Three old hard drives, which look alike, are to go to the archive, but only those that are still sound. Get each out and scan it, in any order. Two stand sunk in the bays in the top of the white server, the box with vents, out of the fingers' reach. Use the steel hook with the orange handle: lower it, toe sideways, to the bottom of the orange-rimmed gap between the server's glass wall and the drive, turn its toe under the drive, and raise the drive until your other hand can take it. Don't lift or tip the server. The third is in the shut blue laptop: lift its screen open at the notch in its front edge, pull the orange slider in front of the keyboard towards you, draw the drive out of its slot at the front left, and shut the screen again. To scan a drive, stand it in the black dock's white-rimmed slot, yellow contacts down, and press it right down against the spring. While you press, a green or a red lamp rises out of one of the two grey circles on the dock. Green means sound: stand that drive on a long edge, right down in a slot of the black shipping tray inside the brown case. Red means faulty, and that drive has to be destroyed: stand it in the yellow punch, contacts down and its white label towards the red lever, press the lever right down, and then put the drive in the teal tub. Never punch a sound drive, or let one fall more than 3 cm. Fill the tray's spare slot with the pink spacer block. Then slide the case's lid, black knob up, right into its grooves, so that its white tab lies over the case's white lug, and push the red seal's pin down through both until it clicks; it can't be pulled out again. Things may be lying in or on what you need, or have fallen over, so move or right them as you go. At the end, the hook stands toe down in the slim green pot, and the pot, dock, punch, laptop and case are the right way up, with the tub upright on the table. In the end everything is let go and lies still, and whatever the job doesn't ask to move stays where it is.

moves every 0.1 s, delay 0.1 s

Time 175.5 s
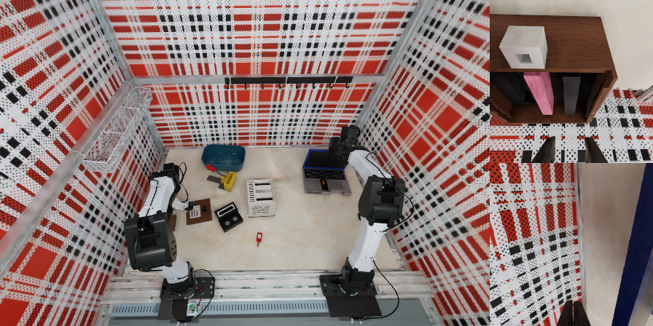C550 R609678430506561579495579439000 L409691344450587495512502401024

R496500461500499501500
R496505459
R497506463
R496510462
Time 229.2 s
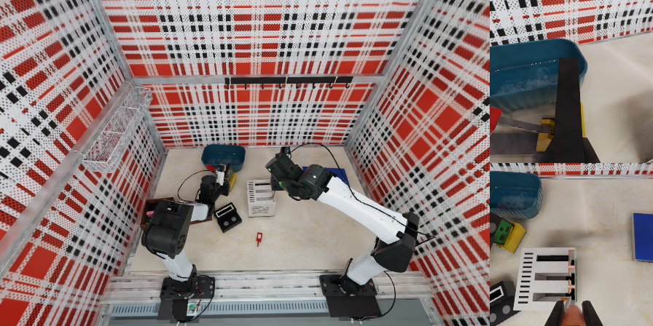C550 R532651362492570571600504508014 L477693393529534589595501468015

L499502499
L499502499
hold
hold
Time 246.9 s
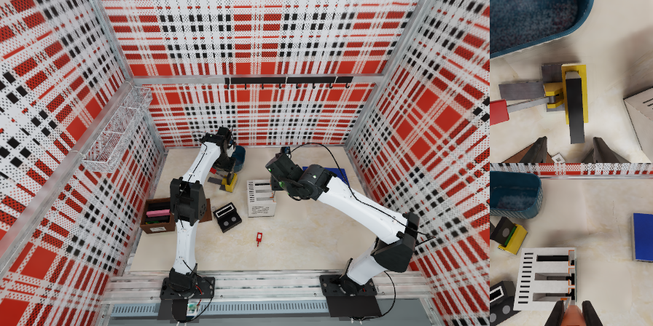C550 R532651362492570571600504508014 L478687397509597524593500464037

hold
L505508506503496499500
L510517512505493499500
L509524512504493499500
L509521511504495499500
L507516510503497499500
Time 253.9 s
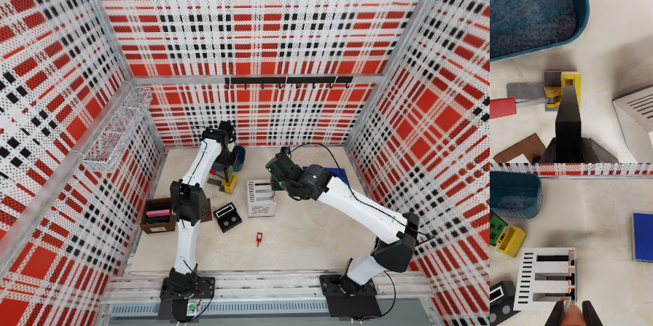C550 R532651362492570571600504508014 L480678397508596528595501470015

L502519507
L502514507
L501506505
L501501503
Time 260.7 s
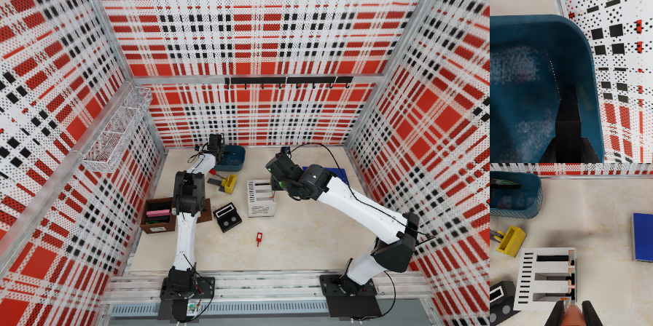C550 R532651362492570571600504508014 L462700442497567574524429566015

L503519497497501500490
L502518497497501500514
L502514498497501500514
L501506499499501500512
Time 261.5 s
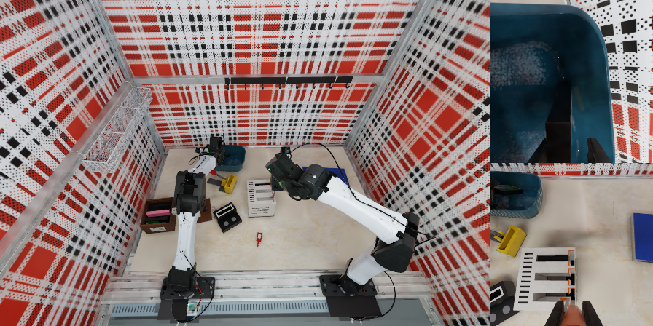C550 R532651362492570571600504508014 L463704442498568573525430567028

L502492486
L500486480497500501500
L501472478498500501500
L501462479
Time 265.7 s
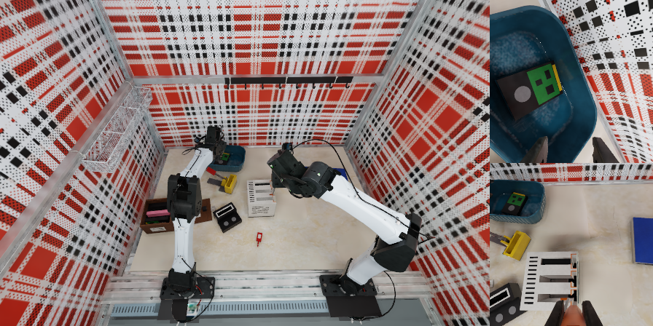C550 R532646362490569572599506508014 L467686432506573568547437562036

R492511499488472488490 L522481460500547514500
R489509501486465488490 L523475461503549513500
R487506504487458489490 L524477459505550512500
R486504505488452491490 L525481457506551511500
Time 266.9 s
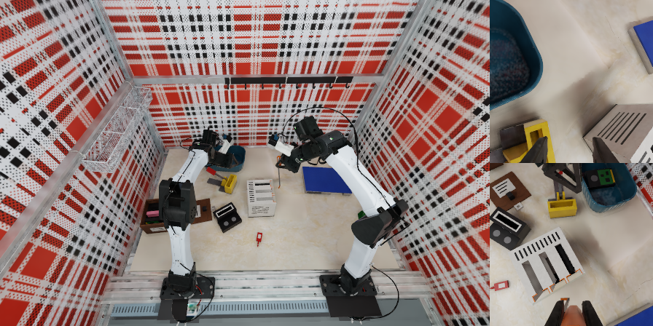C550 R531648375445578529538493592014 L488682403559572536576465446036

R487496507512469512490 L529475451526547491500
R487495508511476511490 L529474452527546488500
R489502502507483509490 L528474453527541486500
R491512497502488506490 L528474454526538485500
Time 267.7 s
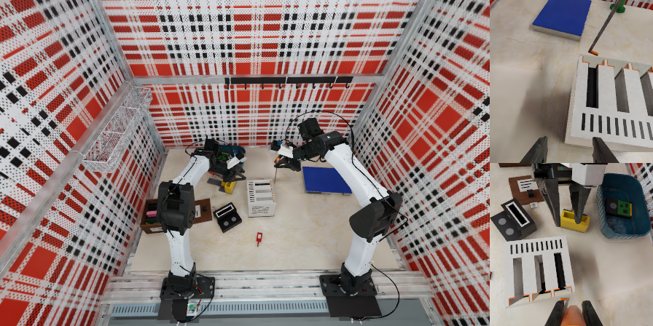C550 R529653379432571518510484598014 L499680384584553510516494402036

R496493494500496505490 L510478480507510490500
R496493493499496505490 L508479484505507492500
R497493494499497504490 L506479486503505493500
R498494495500498503490 L506480486502504493500
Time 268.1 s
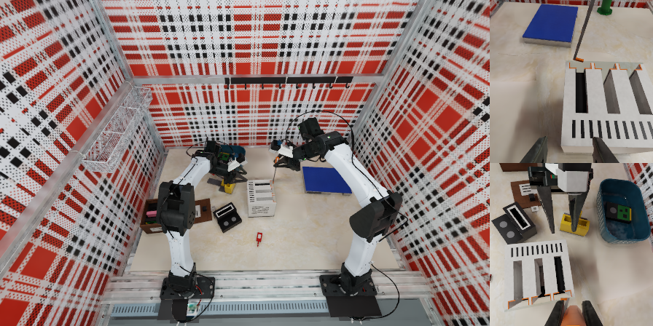C550 R529652378430569517508484598014 L501679382586550508509500400036

R499495496 L505480486501504494500
R500497498 L505481486500504494500
L504483488500503494500
R500502501 L503490491498502496500
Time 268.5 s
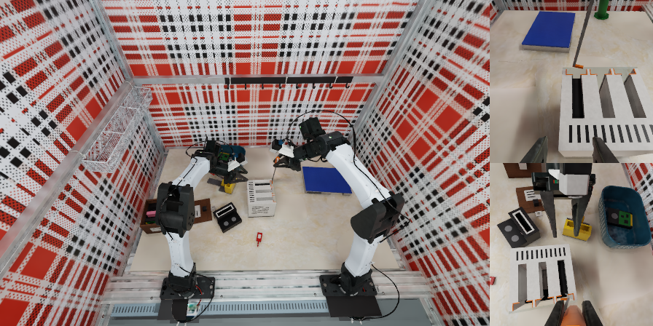C550 R528650377428567516507484598014 L502677381588547507507503400036

R500502502 L501497494498501498500
R500502502 L501502497
R500502501 L500503499
R500502501 L500503500
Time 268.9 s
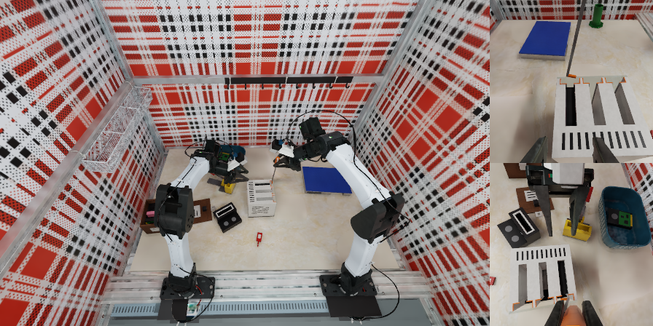C550 R528650377427567516507484598014 L503673379590544505505502400036

R500502501 L499502500
R500502501 L499502501
R500502501 L499502501
R500502501 L500502501
R500502501 L500502501
R500502501 L499502501
R500502501 L499502501
R500502501 L499502501
R500502501 L500502501
R500502501
R500503501
R500505502
R500506502
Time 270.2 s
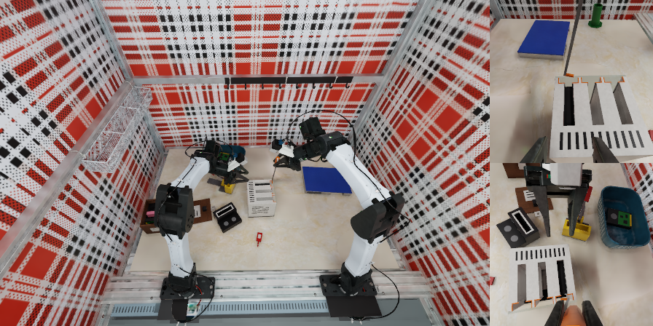C550 R528650377428567516507484598014 L503674378590544505505501400036

R499507502
R499509502499500500490
R499512503
R499516504497500500490
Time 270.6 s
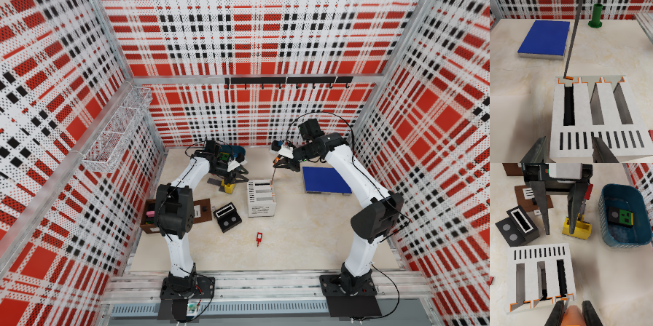C550 R528653378428568516507484599014 L503674378590544505505501400036

R499517505497500501490
R499520507496500501490
R499526508495500501490
R499529509494499501490
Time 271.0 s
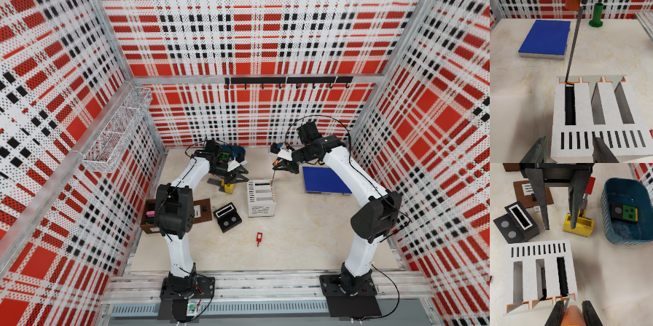C550 R528657378428568515507486599014 L503674379590544505505502400036

R498530509493499502490
R497529510494499502490
R497529511496499503490
R498532507496499502490
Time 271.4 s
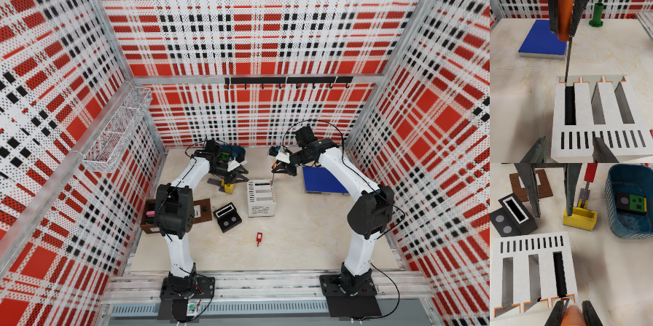C550 R528665381429569512508491599014 L503674379589544505505502400036

R499536504496499502490
R499533501496499502490
R499529501497499502490
R499523501497499501490
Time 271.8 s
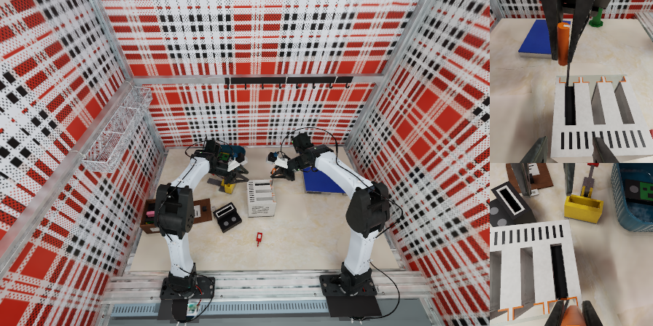C550 R528677382429570509508495600014 L503674379589544505505502400036

R500519500497499501490
R500514500
R500510499
R500507500
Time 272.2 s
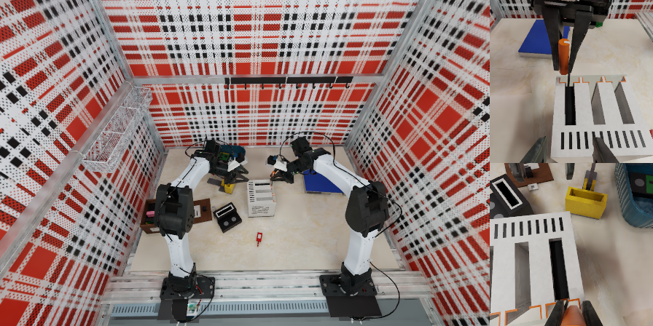C550 R528681382429570509508495600014 L503674379589544505505502400036

R500506499
R500504507499509502490
R499502514499518503490
R502499514499529503490
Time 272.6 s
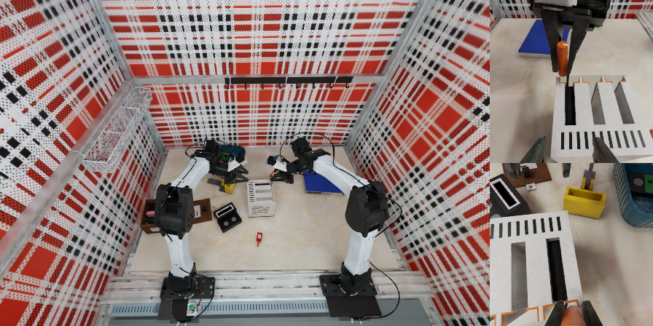C550 R528682382429570509508495600014 L503674379589544505505502400036

R506494513500536502490
R508495509500541501490
R509495508499545501490
R512497506498548501490
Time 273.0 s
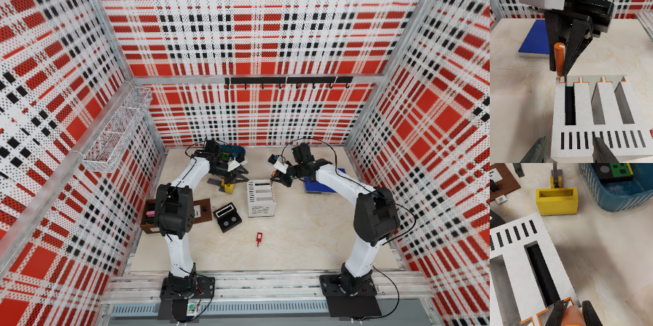C550 R529683384434568531540498592014 L503674379589544505505502400036

R514498505497550502490
R516499503497551502490
R518500501497551502490
R516500499498549502490
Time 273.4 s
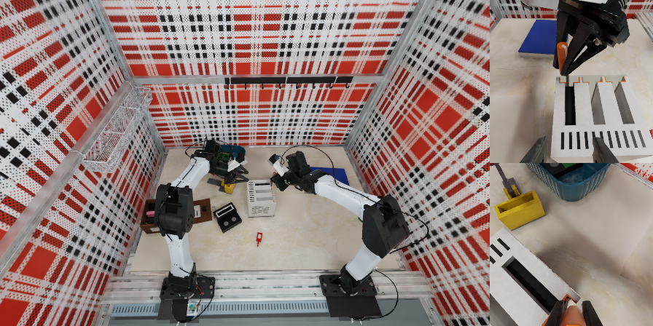C550 R530683384452569554575500567014 L503674379589544505505502400036

R514500497498546502490
R511500496499539501490
R509499497499534501490
R506498500499526500490
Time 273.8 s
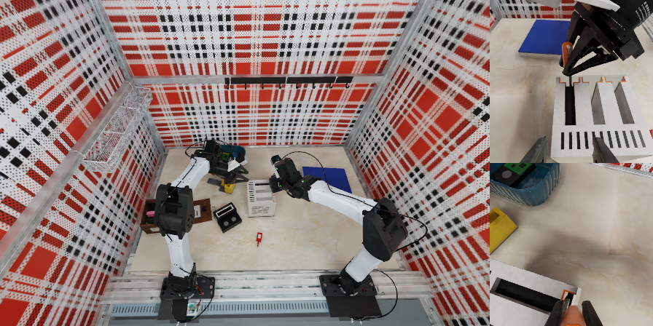C550 R531683382474569567594502534014 L503674379589544505505502400036

R504497502500520500490
R504497502501513500490
R504498502501509499490
R503497502501506499490
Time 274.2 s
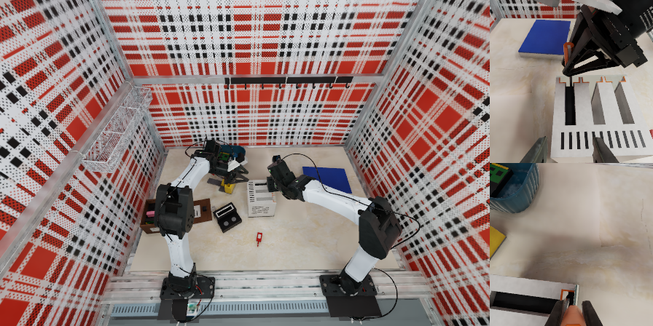C550 R531683382484570570598504518014 L503674379589544505505502400036

R502497502501504498490
R502497502501503498490
R501497502501503498490
R501498501501506501490
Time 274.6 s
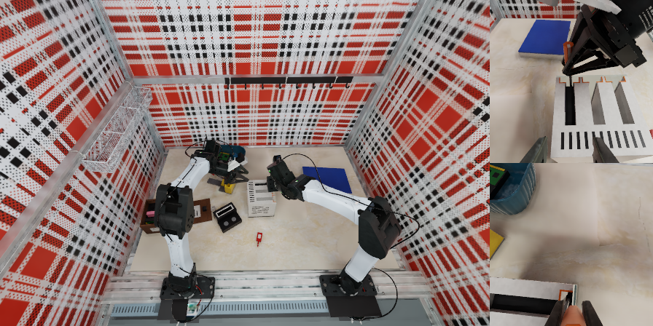C550 R531683382486570570599504516014 L503674379589544505505502400036

R501498501501509504490
R501498500501508505490
R499498500500507505490
R498498501500504504490
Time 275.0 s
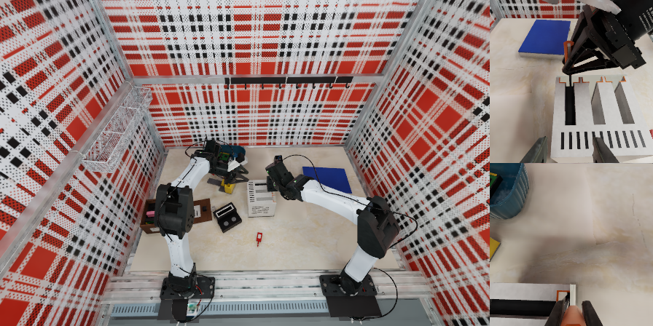C550 R532683382490570571599505509014 L503674379589544505505502400036

R497498501501502503490
R498498501
R498498501
R498496501
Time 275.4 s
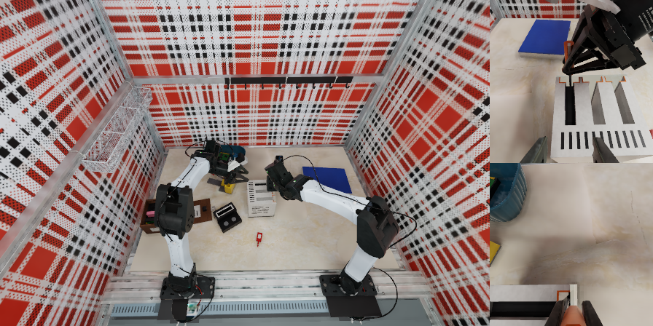C550 R532683382490570571600507506014 L503674379589544505505502400036

R498494501
R499492501
R499490501
R499489501502500500490
R498488501
R497487502
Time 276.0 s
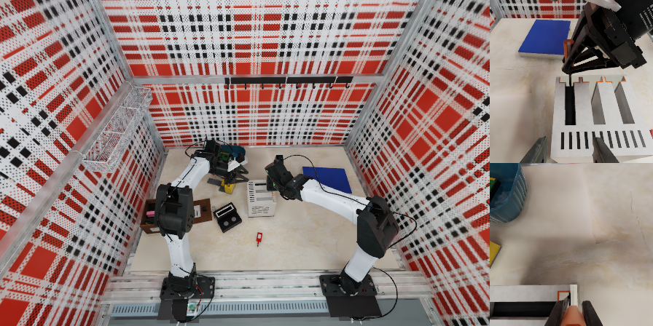C550 R532683382491570571600507506014 L503674379589544505505502400036

R497486502
R497488502
R497490502
R497491503
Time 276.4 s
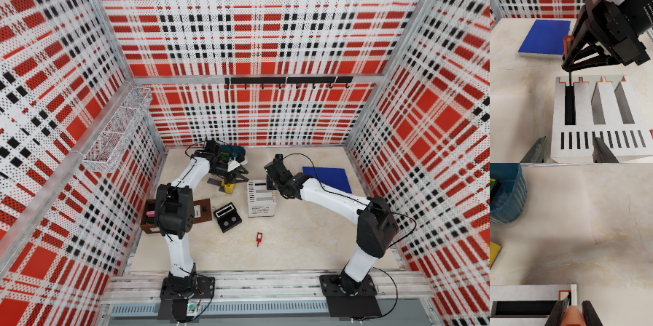C550 R532681382492570571600506506014 L503674379589544505505502400036

R497491503
R497491503503500501490
R497491503503500502490
R497491503503500502490
R498491503502500502490
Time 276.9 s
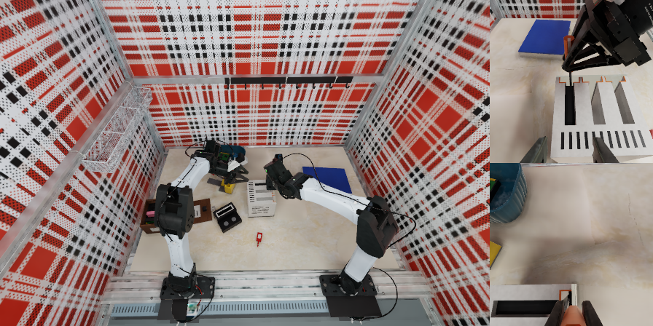C550 R532681382492570571600506506014 L503674379589544505505502400036

R498492503
R498494502
R498496502
R498496502
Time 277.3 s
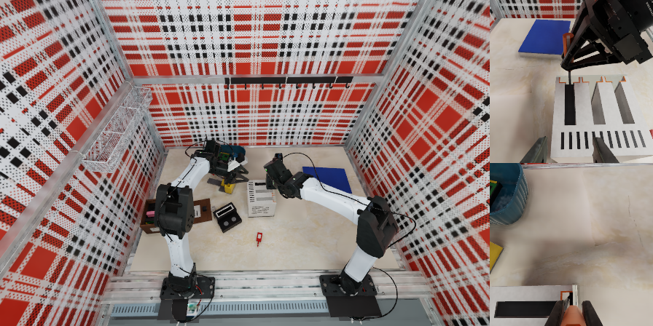C550 R531680382492570571600506506014 L503674379589544505505502400036

R498496502
R498496501
R498496501
R499496501
R499496501
R499496501
R499496501
R499497501
R499497501
R500492500501500500490
R502487498500500499490
R502481498
R502479497
R503479495
R503480494498500498490
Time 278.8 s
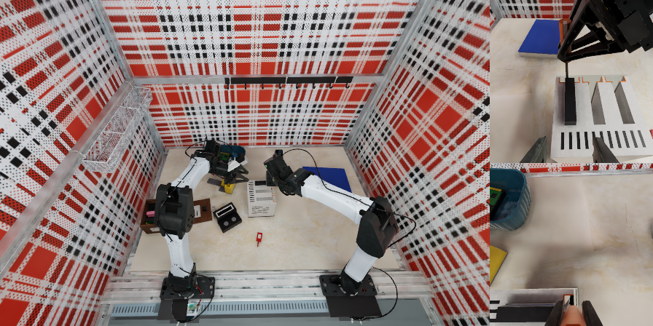C550 R531675383492569572600505506014 L503674379589544505505502400036

R503480494
R503481494498500498490
R503483494498500498490
R503484494497500498490
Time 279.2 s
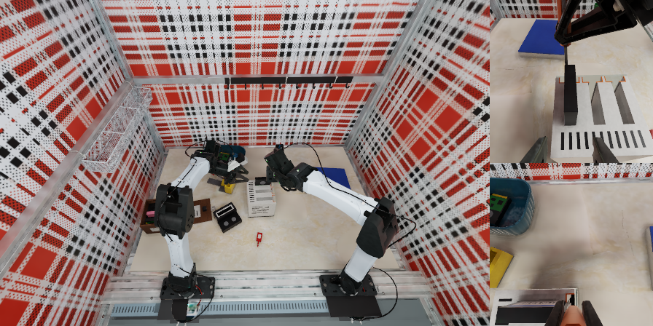C550 R531667383492568573600505506014 L503674379589544505505502400036

R502484495498500498490
R500485497499500499490
R500494497
R500500497
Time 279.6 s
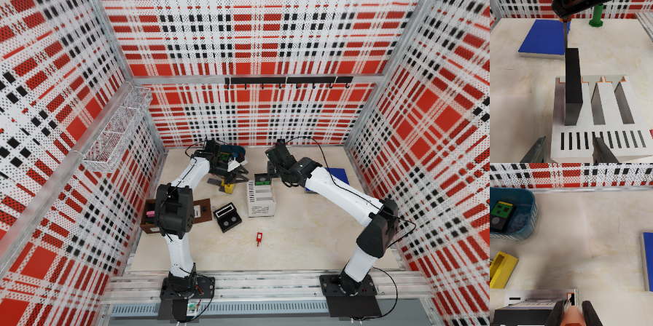C550 R531660383492567573600505506014 L503674379589544505505502400036

R499501498
R499502498
R499501497
R499501497
R500501498
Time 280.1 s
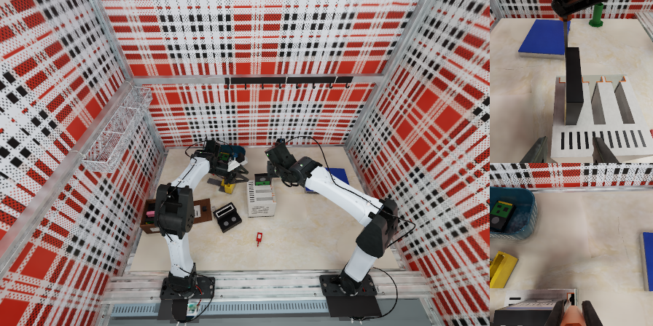C550 R531660383492568573600505506014 L503674379589544505505502400036

R500502498
R500501498
R500501498
R500501498
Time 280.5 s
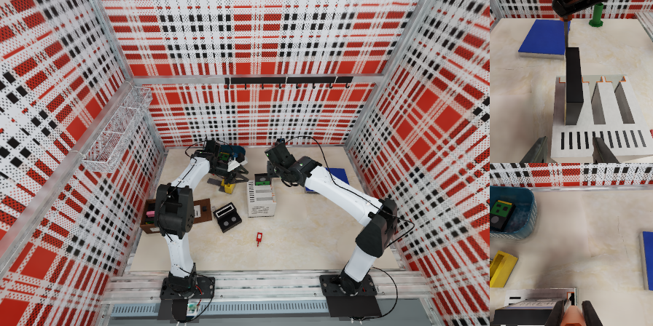C550 R531660383492568573600505506014 L503674379589544505505502400036

R500502499
R500503499
R500503499
R500503499 L509504504500499500500
R500503499 L519508507501498500500
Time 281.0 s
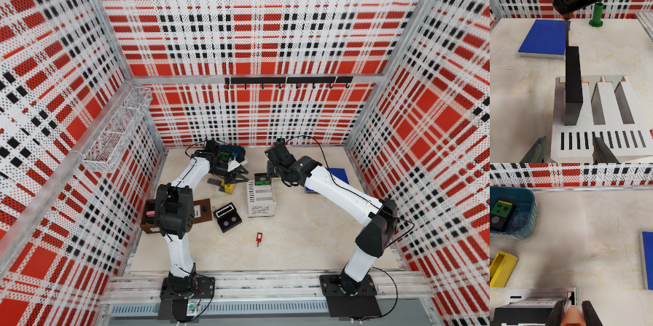C550 R531660383492568573600505506014 L503674379590544505505502400036

R500503499 L525512506
R500503499 L526514505500498501500
R500503499 L520512506
R500503499 L516510506501498500500
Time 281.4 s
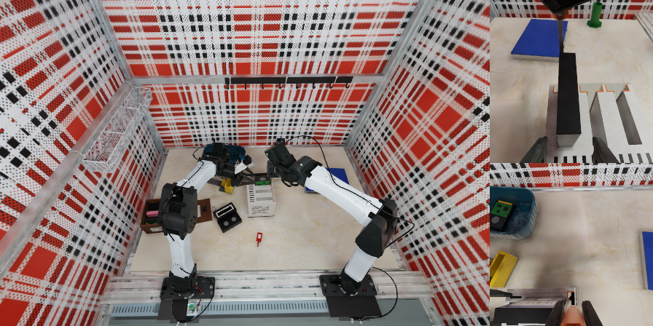C550 R531660383492568573600505506014 L510677378590544504504500400036

R500503499 L509506506
R500503499 L504503506
R500503499 L501500506
R500503499 L500500505
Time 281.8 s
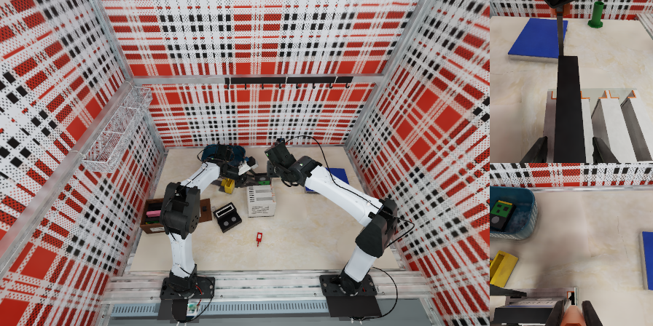C550 R531660383492568573600505506014 L514680378590544504504499400036

R500503499 L500500505
R500503499 L499500505
R500503499 L499500504501499501464
R500503499 L500501502501499501464
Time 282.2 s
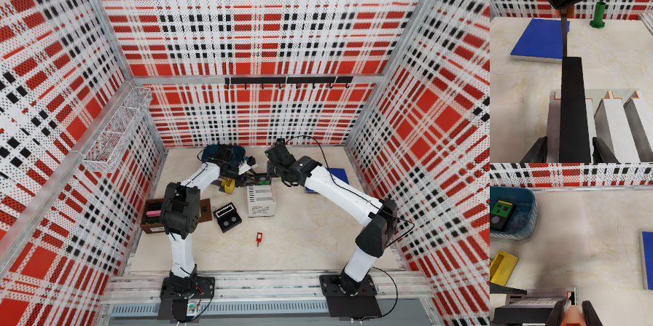C550 R531660383492568573600505506014 L514679379590544505505500400036

R500503499 L500500502501500501485
R501502500 L499500501500500500486
L499499501500500500486
L500499501500500500486
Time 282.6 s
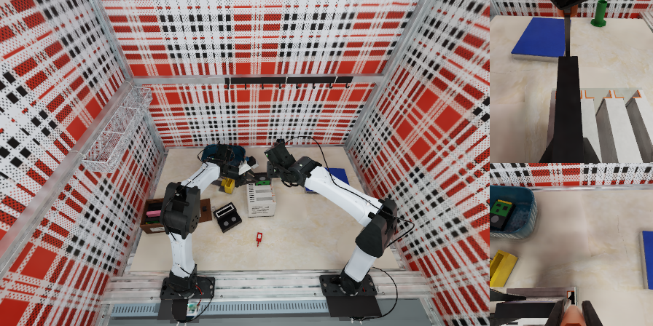C550 R531660383493568573600505506014 L514680379589545505506500400015

R501500499498499499490 L500497499500500502490
R502498498497499499490 L499496498499500505490
R502496497497499498490 L499492498498500505490
R503492497497499498490 L499489498498500505490
R503487498 L499484497499501504490
R503486499 L498483496499501503490
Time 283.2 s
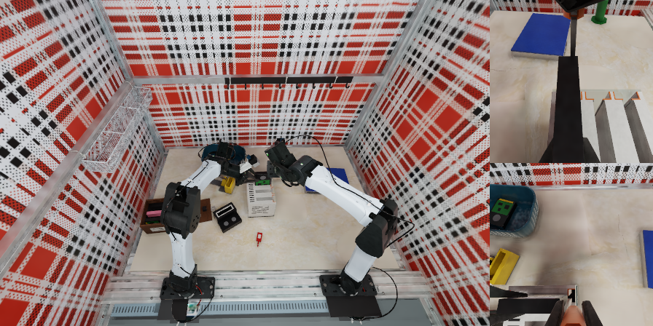C550 R531658382492569572600505507014 L514678379587548505506499400015

R502486500 L496482496
R502487500498500498490 L494482496
R501488501 L491480498501500502490
R501488502500500499490 L489477499502500501490
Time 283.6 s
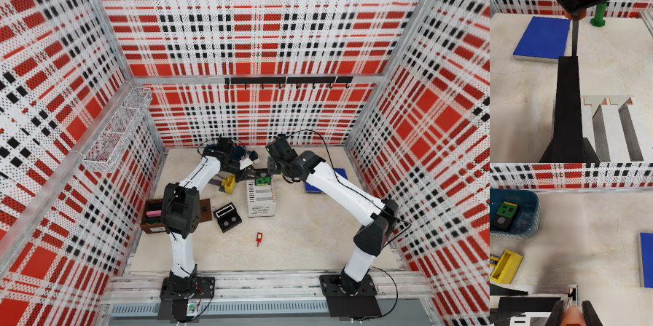C550 R531653382491569572600505507014 L514672379587549504505499400015

R501493503 L490482500
R502497503 L491487499
R503500503499501497490 L495491498
R504501503499501497490 L496491498
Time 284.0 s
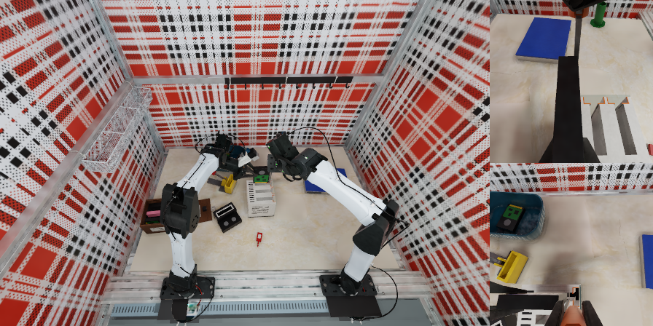C550 R530651382489569572599507508014 L512670379586550505506499400015

R504500503500502497490 L496491499
R504500503500502497490 L497491499
R504500503500502497490 L497491499
R504501503500501497490 L498492499
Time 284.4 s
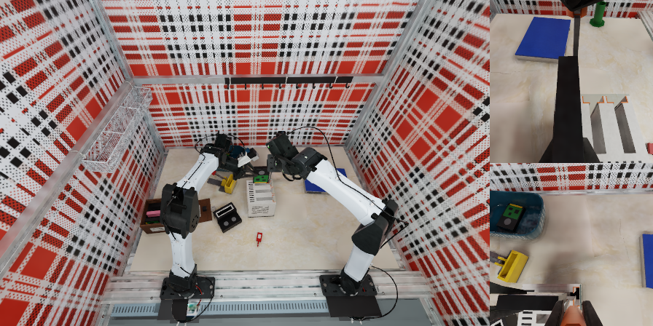C550 R530650382489569571599507508014 L512669379586551504505499400015

R505502502500501497490 L498493499
R505501502501501497490 L499493499
R505501502 L500493499
R504501501 L501493499
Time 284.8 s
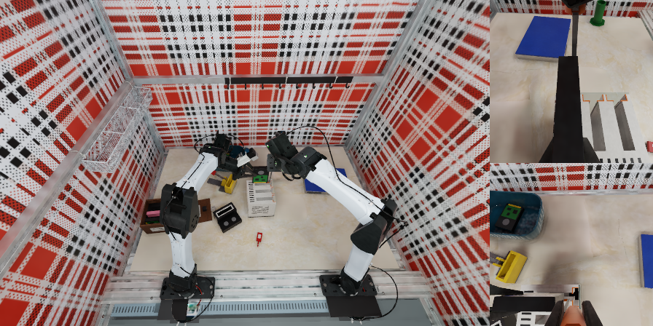C550 R530650382491569571600506507014 L511669379586551505506499400015

R502502501 L501494499
R500502500 L501495499
R500502499 L501496500
R499503499 L502498500
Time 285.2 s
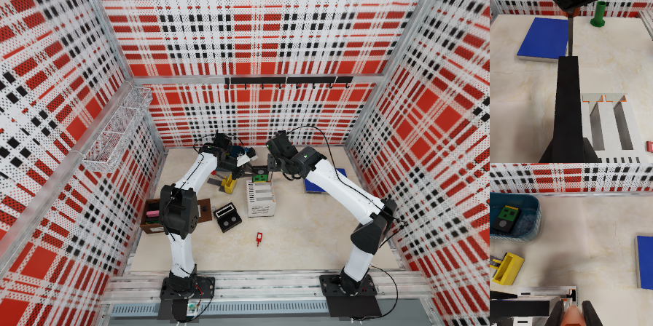C550 R531650382492569572600505507014 L511668379586551505506500400015

R500502500
R500502500
hold
R499501499
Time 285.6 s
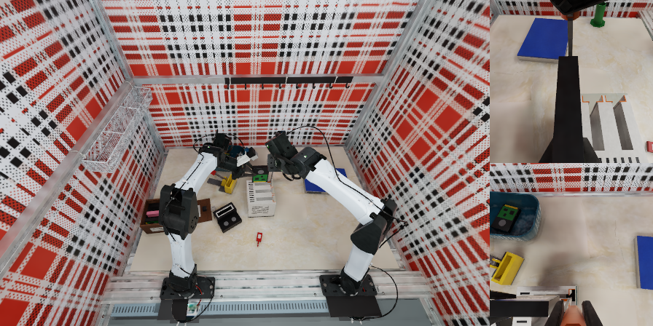C550 R531650382492569572600504507014 L511668379586551505506501400015

hold
hold
hold
hold
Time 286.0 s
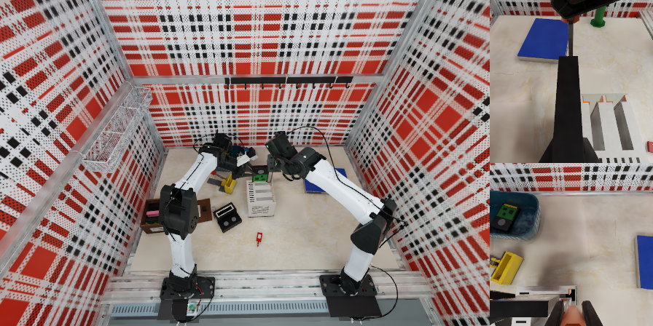C550 R531651382492569572600504507014 L511668379586551505506501400015

hold
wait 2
L494491499500496497490
L488483498502493496490
L473479486503488494490
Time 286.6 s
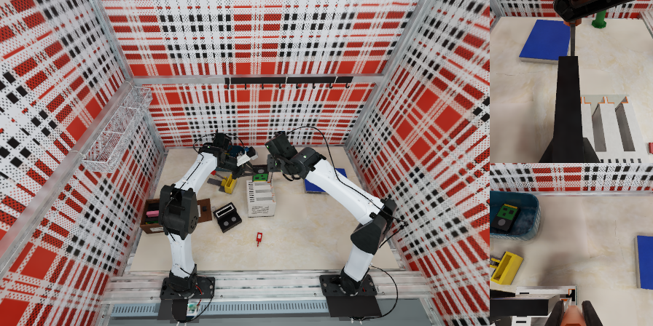C550 R531651382492569572600504507014 L511667379586550507507502400015

L459479477503484492490
L447494468503481492490
L442505466504479492490
L444525467504480492490
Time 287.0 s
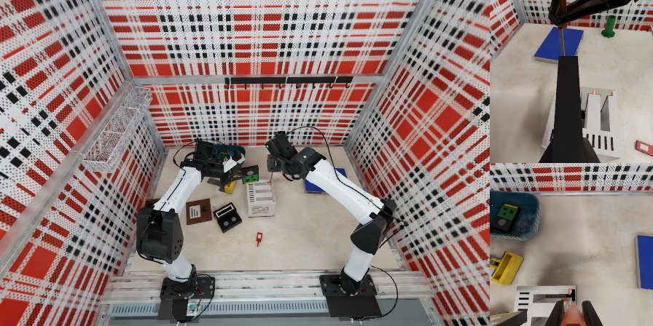C550 R531651382492569572600504507014 L499661371587544521521504402015

L446536470504481493490
L453546475503483494490
L457550478503485496490
L467544486503488497490
